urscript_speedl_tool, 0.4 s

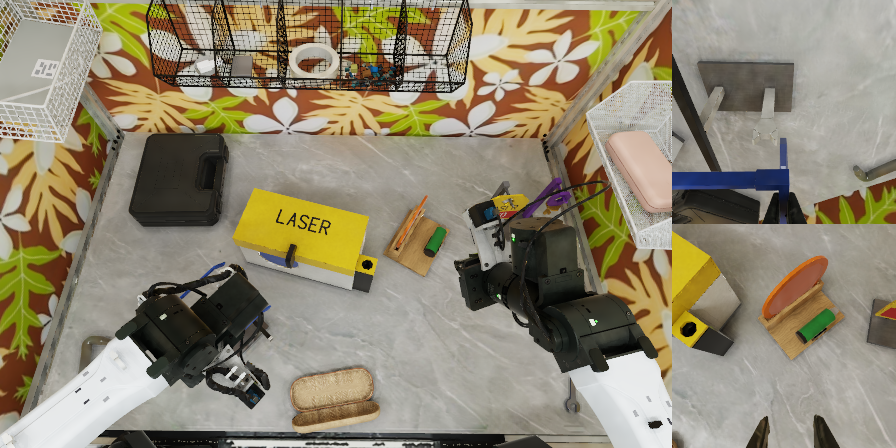R 220 603 236, -21 78 59, 95 0 33, 28. L -201 678 121, -19 96 18, -67 1 -74, 4. Camera 834, 1 89 46, 100 -1 0

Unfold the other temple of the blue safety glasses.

speedl(in_tool([0.000, 0.000, -0.001, 0.00, 0.00, 0.00]), a=5) # right
rq_move(178) # right
speedl(in_tool([0.004, -0.024, 0.019, 0.00, 0.00, 0.00]), a=5) # left
rq_move(255) # left
